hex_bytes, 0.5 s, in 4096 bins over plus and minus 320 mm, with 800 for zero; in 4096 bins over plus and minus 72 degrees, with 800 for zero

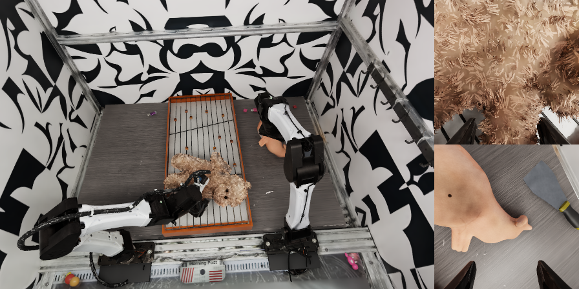R 244 842 609, 37 91 17, 81 -23 -53, 60. L -73 878 354, 41 73 55, 81 -1 -59, 61. Camera 980, -1 83 56, 100 1 0

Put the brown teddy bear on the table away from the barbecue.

846A4D8DF91970A5573BE8038038007FC805802A6D
